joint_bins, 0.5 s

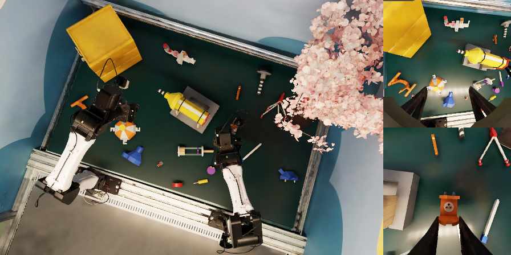R joints 27 92 58 -29 17 31, 356 -180 79, 51 -6 -86, -13 -99 -1, 35. L joints -12 83 94 -72 2 -14, 325 231 274, 48 -12 -87, -2 -99 13, 80. Camera 173 -67 1404, 12 4 -99, 30 -95 0

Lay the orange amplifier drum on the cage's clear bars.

133 112 161 97 117 118 0 122 127 90 199 153 109 197
